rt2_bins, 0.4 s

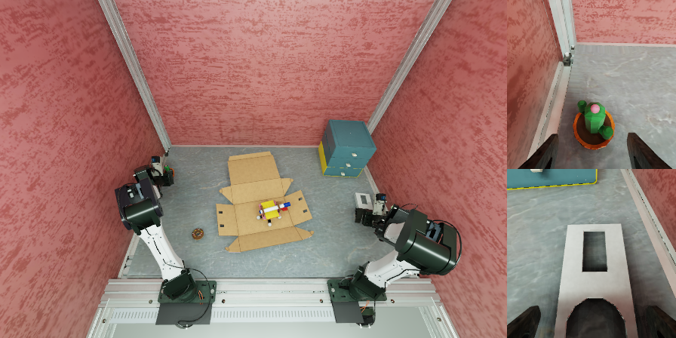R 310 -456 27, 77 -9 -63, -13 -99 -1, 93. L 508 507 64, 89 3 -46, 4 -100 1, 66. Camera -130 85 869, 64 -2 -77, -1 -100 2

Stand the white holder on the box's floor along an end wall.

0 128 128 124 127 129 128 1 128 128 128 128 128 128 74
